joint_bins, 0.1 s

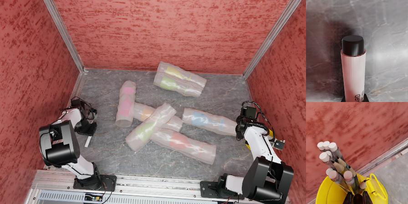R joints -15 77 47 -44 54 106, 206 -502 142, -5 -83 -55, -80 37 -48, 13. L joints 20 94 51 -47 0 28, 243 388 16, -1 0 -100, -14 -99 0, 16. Camera -108 20 941, 53 3 -85, 6 -100 0

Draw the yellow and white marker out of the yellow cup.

128 128 128 128 128 128 0 128 128 128 128 128 128 0
